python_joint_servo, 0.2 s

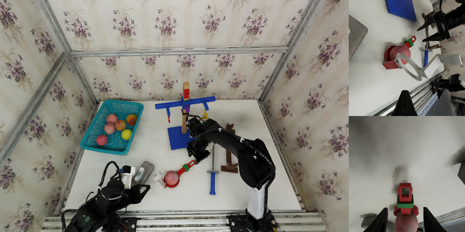R joints 32 114 88 -65 -16 87, 285 -68 70, -16 22 -96, -82 -58 0, 47. L joints -42 11 20 -40 11 -54, 126 150 138, 50 -69 -53, -14 -66 74, 0. Camera -113 27 923, 63 0 -78, -2 -100 -1
right.servo_j([0.550, 1.997, 1.529, -1.136, -0.287, 1.517])
right.gripper.move(0.047)
left.servo_j([-0.725, 0.190, 0.344, -0.706, 0.183, -0.944])
left.gripper.move(0.000)

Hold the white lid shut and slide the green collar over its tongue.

right.servo_j([0.548, 1.990, 1.539, -1.146, -0.289, 1.510])
right.gripper.move(0.048)
